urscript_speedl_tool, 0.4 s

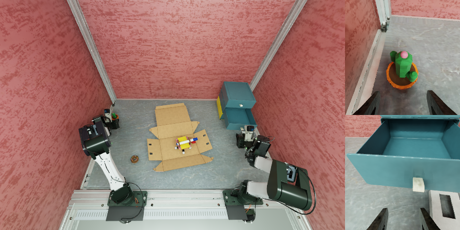R 452 770 469, -4 42 91, 100 0 5, 40. L -423 830 622, -3 53 85, 100 -4 7, 66. Camera 869, 1 77 64, 100 -2 0

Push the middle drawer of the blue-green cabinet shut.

speedl(in_tool([0.021, 0.000, 0.070, -0.02, 0.01, 0.03]), a=5) # right
rq_move(145) # right
speedl(in_tool([0.000, 0.000, 0.001, 0.00, 0.00, 0.00]), a=5) # left
rq_move(74) # left
